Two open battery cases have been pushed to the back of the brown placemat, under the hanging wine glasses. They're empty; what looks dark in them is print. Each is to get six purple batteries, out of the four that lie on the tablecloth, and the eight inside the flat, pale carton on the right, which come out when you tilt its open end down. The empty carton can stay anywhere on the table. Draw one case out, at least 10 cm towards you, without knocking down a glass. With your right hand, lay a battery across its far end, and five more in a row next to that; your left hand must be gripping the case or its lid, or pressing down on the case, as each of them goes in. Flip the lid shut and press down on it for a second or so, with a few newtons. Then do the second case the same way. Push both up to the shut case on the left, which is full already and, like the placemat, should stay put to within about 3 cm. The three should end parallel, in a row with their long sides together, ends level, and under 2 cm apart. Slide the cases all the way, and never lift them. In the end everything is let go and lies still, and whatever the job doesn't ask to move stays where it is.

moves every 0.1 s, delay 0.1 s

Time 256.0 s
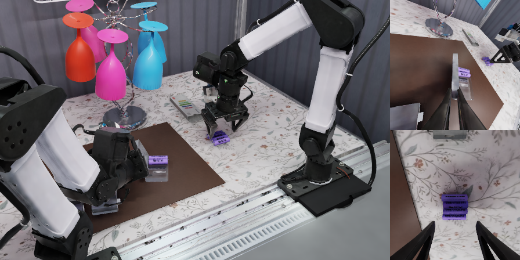C532 R517649483492598519591500542070 L463642442515543589591459504010

R501517495496499498500
R501514495496499498500
R500511495496500499500
R500509496496500499500
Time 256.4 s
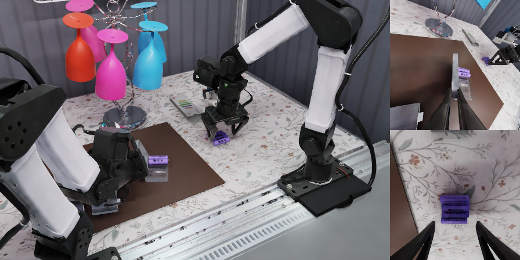C532 R518651483492598519590499543070 L463642442515543589591459504010

R500508496496500499500
R501508495496500498500
R501509495496500498500
R500507495497500499500
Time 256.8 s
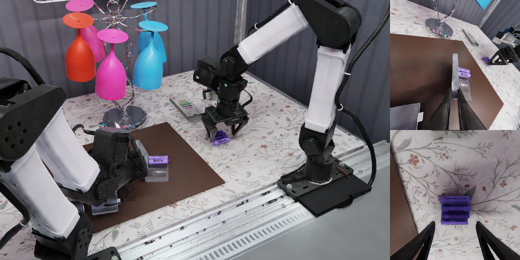C532 R518652482493598517590499543070 L463642442515543589591459504010

R500503497
R499501498
hold
hold
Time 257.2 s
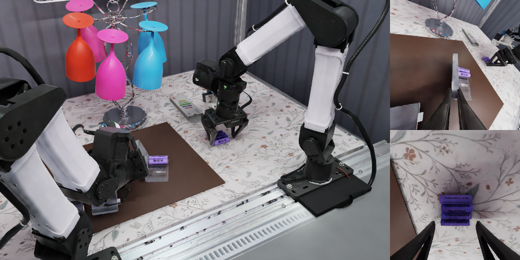C532 R518653482493599516590500543070 L463642442515543589591459504010

hold
R501500500500500499495
R501500500500500499495
R501500500500500500492
R501500500500500500492
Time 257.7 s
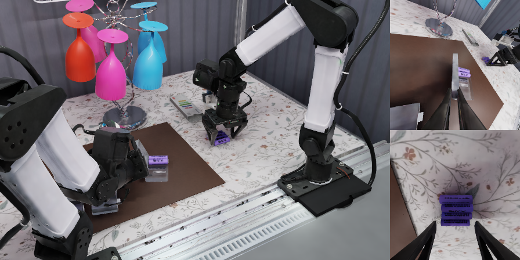C532 R518653482493599515590500543064 L463642442515543589591459504010

R501499500500500500492
R500499500500500500492
R500494500500500500492
R500490500500500500492
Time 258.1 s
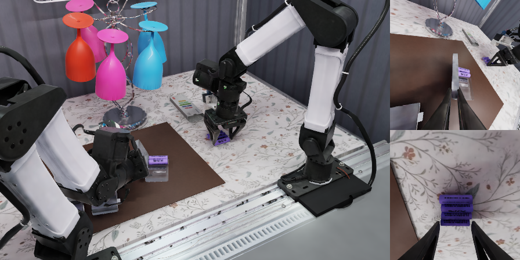C532 R518653481493599515590500543051 L463642442515543589591459504010

R502481499500500499492
R504473498499500498495
R482470484499506502495
R460471470499512506506
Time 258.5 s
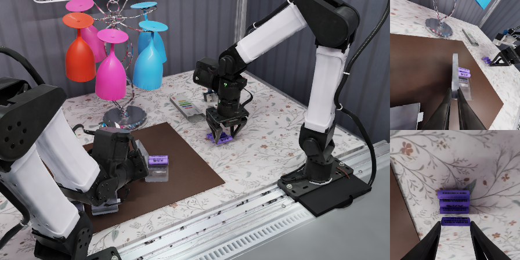C532 R518649480495599514591499542050 L463642442515543589591459504010

R444477456498523509500
R441483453496533510500
R443490455494535509500
R444493456495531508500
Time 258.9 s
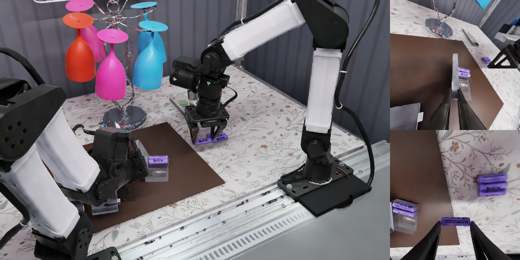C532 R499644464489599513597508525050 L463642442515543589591459504010

R444495459496523508500
R445496461497517507500
R452500476498512505500
R456502490500509504500
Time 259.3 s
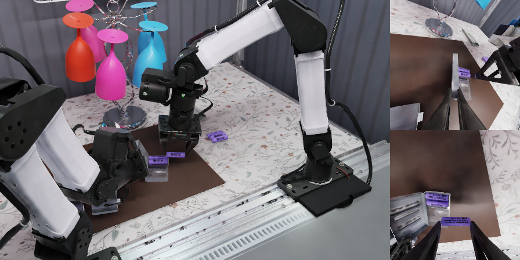C532 R482645450485598511599514510050 L463642442515543589591459504010

R473501500501506503500
R485498503501504502500
R493494504501502502500
R493493504502502502500
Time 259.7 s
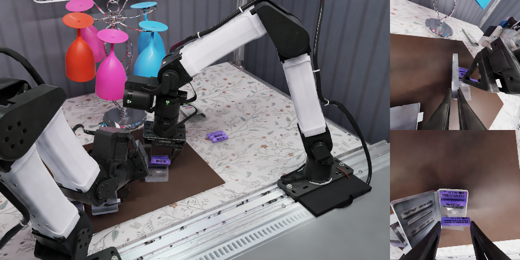C532 R477647449486598510599514505050 L463642442515543589591459504010

R493493503
R493493503
R495495504
R499498503
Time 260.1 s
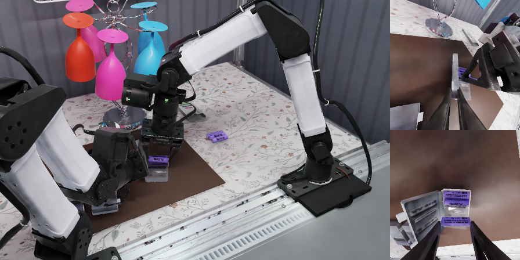C532 R475645450483598511599516504050 L463642442515543589591459504010

hold
hold
hold
hold
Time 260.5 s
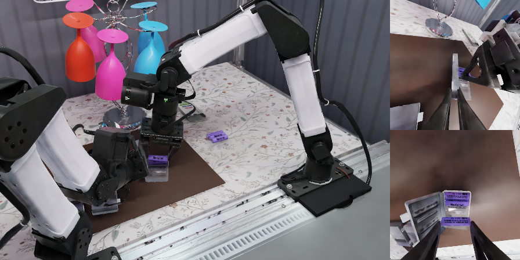C532 R475646450484598512599515504050 L463642442515543589591459504010

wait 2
R498505501499498500500
R496510503
R494514502499497501500
R493515501499498502500
R495512500499498502500
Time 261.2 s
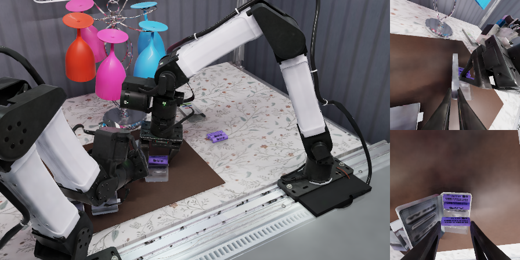C532 R474649451485598512599515505050 L463642442515543589591459504010

R500511500
R504509501
R505508502
R505505507
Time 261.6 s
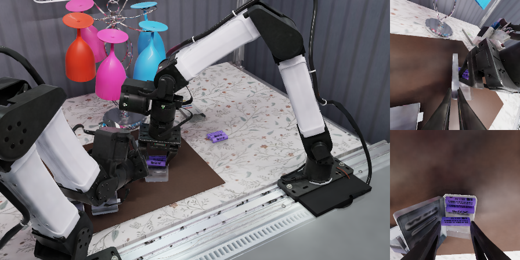C532 R473650451484598513599516505050 L463642442515543589591459504010

R505504511
R506504509
R506504504
R506503503
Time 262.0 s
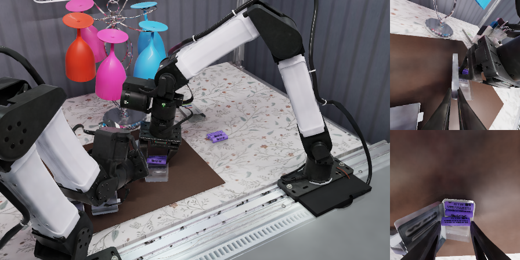C532 R473650453483598512599516505050 L463642442515543589591459504010

R506503503
R506503503500499500514
R506503503500499500510
R506503502500499500505
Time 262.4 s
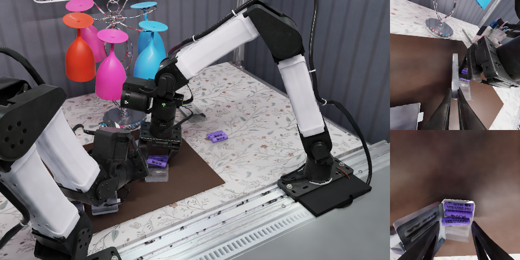C532 R474651454484598512599515505062 L463642442515543589591459504010

R502500501
R499496499
R498495499
R499495499
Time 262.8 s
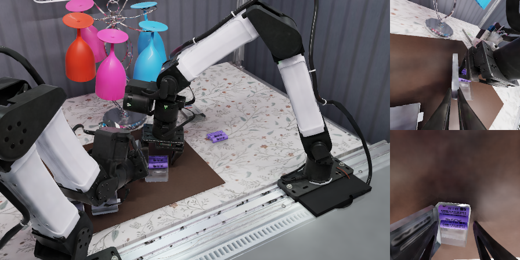C532 R475652454485598512599515506060 L463642442515543589591459504010

R501495498
R504496498
R508494497
R510492496
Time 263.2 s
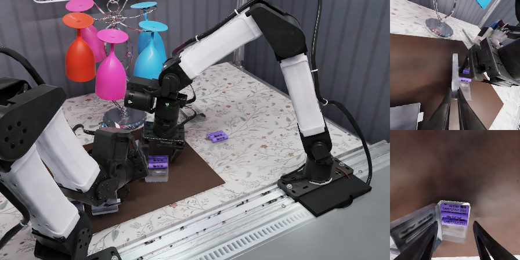C532 R476650454483598512598516506060 L463642442515543589591459504010

R521484494499501499500
R532477493499502497500
R544481510500497494505
R548488527502491492505
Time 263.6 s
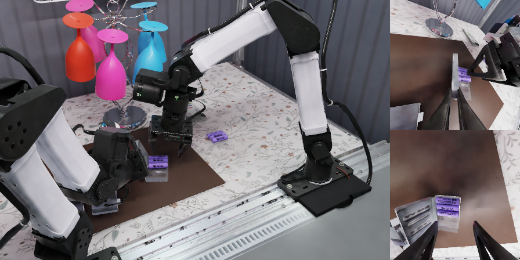C532 R482643454481597512598518507062 L463642442515543589591459504010

R552499540504481490508
R552504544505472488506
R550506541505469488500
R547506540504469489500
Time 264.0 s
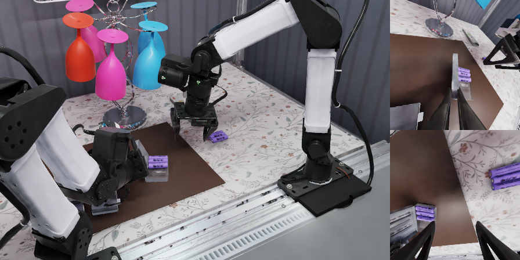C532 R499642469487598515597509523070 L463642442515543589591459504010

R545509539503476490500
R543511538502482492500
R531513529502488495500
R519514522501492498500
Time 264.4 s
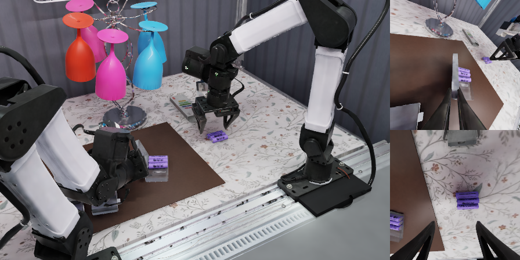C532 R514645483493598516593501537070 L463642442515543589591459504010

R505515511501494500500
R498517505501496501500
R497518500
R498518499
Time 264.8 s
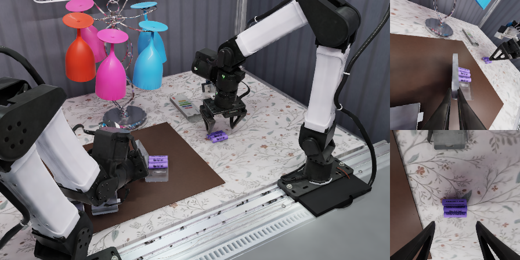C532 R516648485492598518591500541070 L463642442515543589591459504010

R499517499498499499500
R501517498497500498500
R501514498497500497500
R501512497497500498500
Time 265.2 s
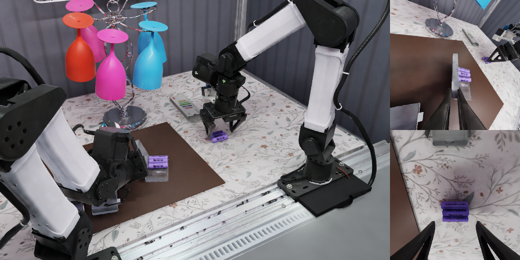C532 R516651485491598518591500542070 L463642442515543589591459504010

R500509498497500498500
R501509497497500498500
R501509497497500498500
R501509497497501498500
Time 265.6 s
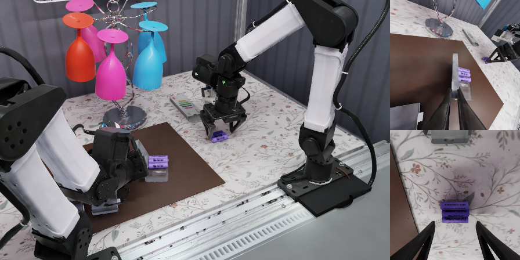C532 R516651485492598518591500542070 L463642442515543589591459504010

R501507497
R500504498
hold
hold
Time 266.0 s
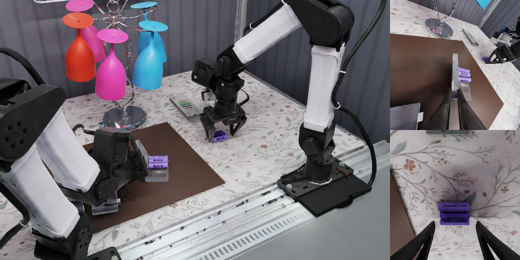C532 R517653485493599516591499542070 L463642442515543589591459504010

hold
hold
hold
R500499500500500500495
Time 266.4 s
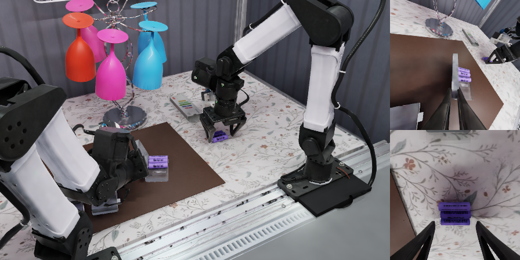C532 R517653485493599515591500542070 L463642442515543589591459504010

R500499501500500500495
R500499501500500500492
R500499501500500500492
R499499500500499500492
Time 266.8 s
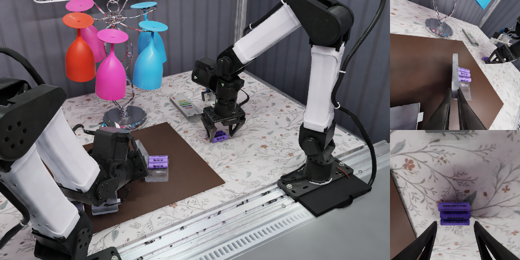C532 R517653485493599515591500542060 L463642442515543589591459504010

R499499500500499500492
R499494500501499500492
R499490500501500500492
R502481498500500499492
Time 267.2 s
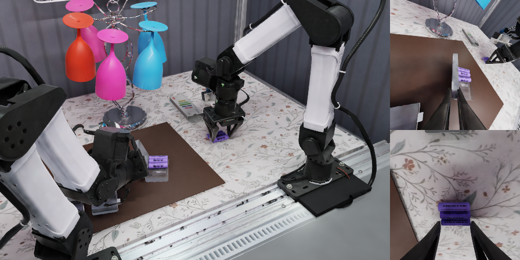C532 R517653484494599515591500542051 L463642442515543589591459504010

R504473497499500498495
R484471480499505502495
R464473461498510505506
R449479445496521508500
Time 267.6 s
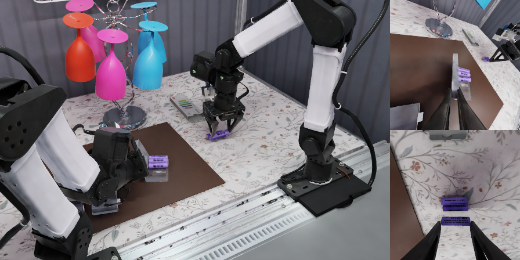C532 R513647480494599514592500540050 L463642442515543589591459504010

R445484440494532510500
R447491443493534509500
R449495443493531507500
R449497445494523506500
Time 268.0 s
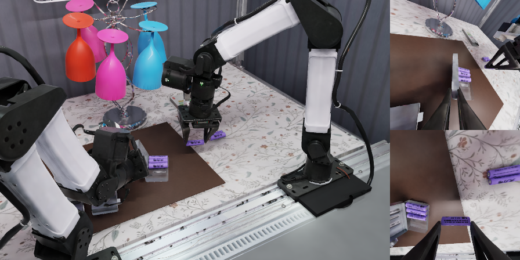C532 R494644461488599511598510519050 L463642442515543589591459504010

R449498448495516506500
R455503466497511504500
R460506482498508503500
R475504495500506502500
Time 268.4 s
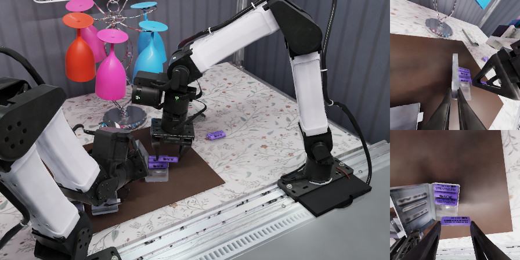C532 R478646446485599508599514508050 L463642442515543589591459504010

R487500500500504502500
R495496500
R495495500
R495494500
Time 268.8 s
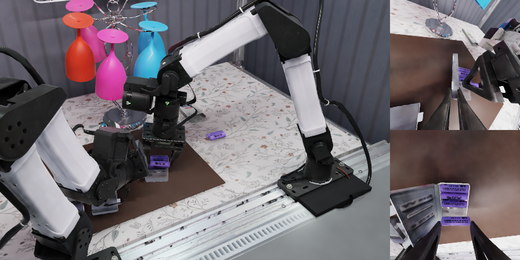C532 R476647447485599508599514505050 L463642442515543589591459504010

R495494500
R496495500
R498496500
R499497501
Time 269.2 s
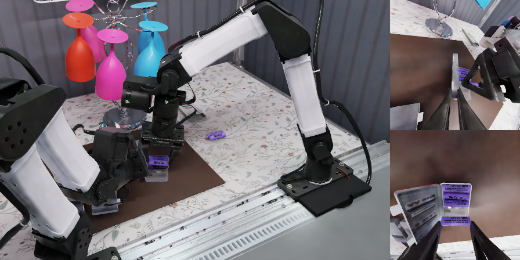C532 R476646447484598508599515505050 L463642442515543589591459504010

R499498501
R499498501
R499498501
R499498501
R499498501
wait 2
R498504501501499500500
R496509501501498500500
R495513501
R495518500500498500500
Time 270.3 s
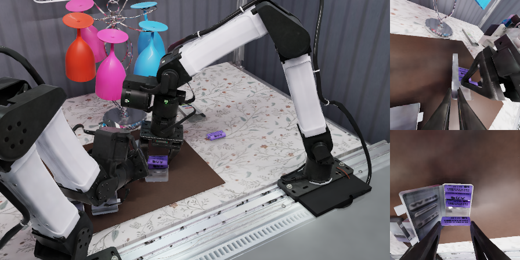C532 R474646447482598509598517505050 L463642442515543589591459504010

R499520500
R504520500500498497500
R507518501500498496500
R509518502500498495500
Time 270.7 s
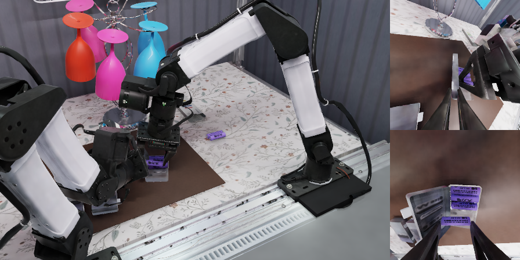C532 R472647447480598509598520505050 L463642442515543589591459504010

R511517506500498495500
R512516511500499495500
R512515510500499495500
R511514506500499496500
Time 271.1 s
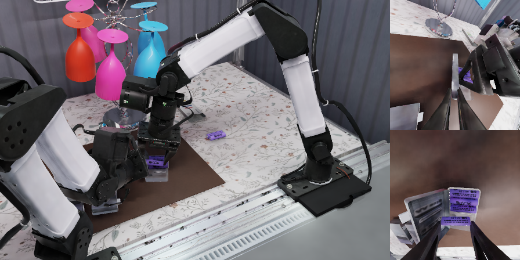C532 R472648450480598510598519505050 L463642442515543589591459504010

R511513501499498496500
R510513500499498496500
R509512500499498496514
R508511500499498496510
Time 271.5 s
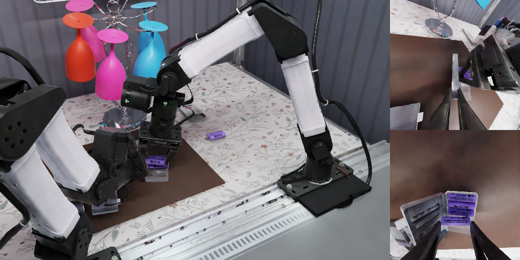C532 R473648450481598510598519506055 L463642442515543589591459504010

R508511500499499496505
R508510499499499497500
R507509499499499497500
R504507498
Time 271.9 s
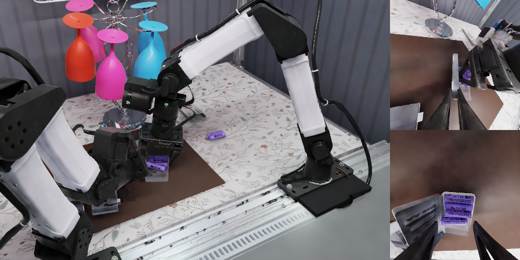C532 R475650450483598510598516507061 L463642442515543589591459504010

R500503499
R502501498
R504498498
R507494497
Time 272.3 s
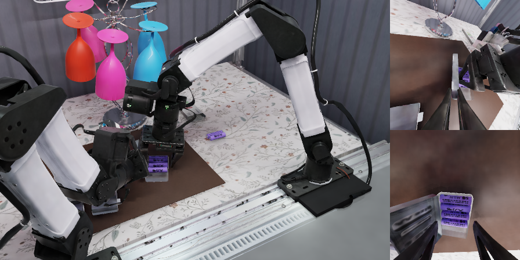C532 R476651450484598509599515507060 L463642442515543589591459504010

R509489497
R520477497500501501500
R531466496500502501500
R541467515502497499505
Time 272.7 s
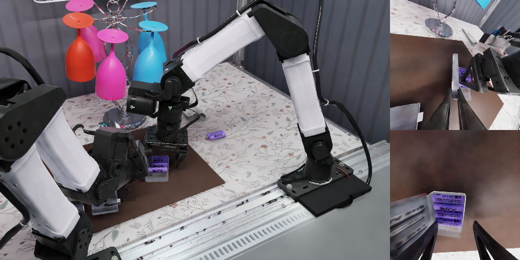C532 R481649450486599509599514507061 L463642442515543589591459504010

R544474534503491497505
R547486551506481494508
R548493555507471492505
R546495551507468492500
